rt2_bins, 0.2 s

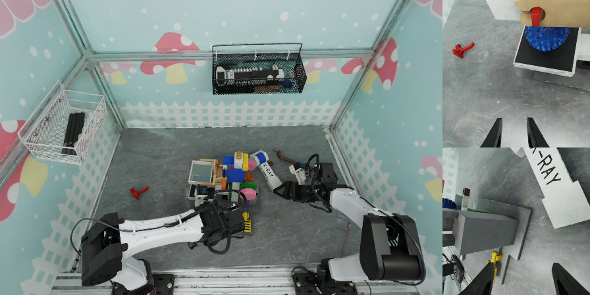R 302 -196 95, 36 67 -65, 17 -73 -66, 64. L 195 133 140, 62 32 -72, 17 -94 -28, 30. Camera -121 48 892, 63 -1 -77, -1 -100 0

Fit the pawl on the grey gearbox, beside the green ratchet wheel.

0 132 125 124 118 111 130 83 134 151 124 118 137 140 174
